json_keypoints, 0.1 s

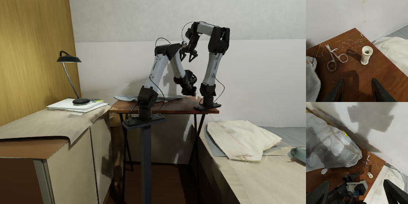R 276 -274 307, 48 1 -88, 0 -100 -1, 92. L 205 -292 45, 32 -77 -55, -92 -39 0, 47. Camera -584 529 262, 84 -49 -24, -51 -86 0
{"right": {"points": [218.6, -274.5, 412.4, 276.0, -217.4, 307.6, 276.0, -329.6, 306.5]}, "left": {"points": [166.1, -199.8, 111.0, 173.9, -305.2, 45.1, 235.4, -279.4, 44.9]}}

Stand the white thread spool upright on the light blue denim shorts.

{"left": {"points": [165.8, -207.9, 116.7, 171.8, -315.2, 53.8, 233.7, -291.1, 53.6]}}
